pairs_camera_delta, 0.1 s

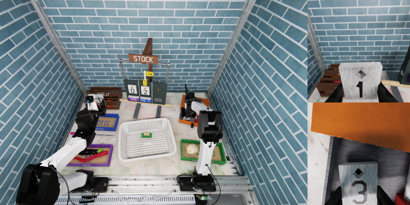R 256 105 1035, 3 41 91, 100 3 -4, 51. L -331 -12 796, -1 -77 64, 100 0 1, 51. Camera 893, 1 -64 -76

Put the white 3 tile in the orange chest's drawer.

R: position x=+0 y=+8 z=+3 rotation rx=-0.6 ry=-0.3 rz=-0.3 grip=-41 | L: position x=+0 y=+0 z=+0 grip=-41
